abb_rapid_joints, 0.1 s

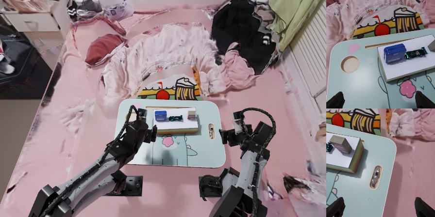R joints -34 50 21 -25 -35 -36, 236 -271 193, 72 20 -66, 26 -97 -2, 92. L joints -36 48 20 -13 -19 -15, 246 117 209, 77 -16 -61, -21 -98 0, 93. Camera -112 13 995, 49 2 -87, 1 -100 -2
T_ROB_R: MoveAbsJ [-34.0,49.6,21.5,-25.5,-35.0,-36.4], vmax, fine, tool0;
T_ROB_R: g_MoveTo 92.4;
T_ROB_L: MoveAbsJ [-36.1,47.5,20.1,-12.9,-18.7,-15.3], vmax, fine, tool0;
T_ROB_L: g_MoveTo 92.6;

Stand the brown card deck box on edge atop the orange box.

T_ROB_R: g_MoveTo 93.1;
T_ROB_L: MoveAbsJ [-36.4,47.1,19.3,-14.7,-16.1,-14.3], vmax, fine, tool0;
T_ROB_L: g_MoveTo 93.2;
